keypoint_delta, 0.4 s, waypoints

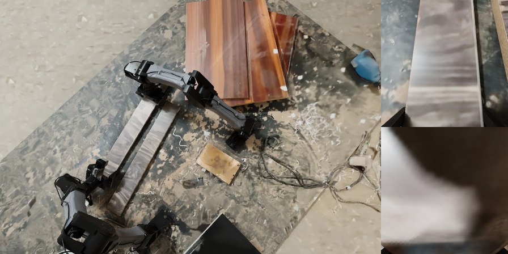R -198 1047 352, -9 97 -21, 88 -3 -47, 79. L -389 1045 8, 33 74 59, 88 -2 -47, 79. Camera 1062, 0 98 20, 100 0 0

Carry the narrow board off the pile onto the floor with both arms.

R498470501473491514496507501 L501508498481505505511502489
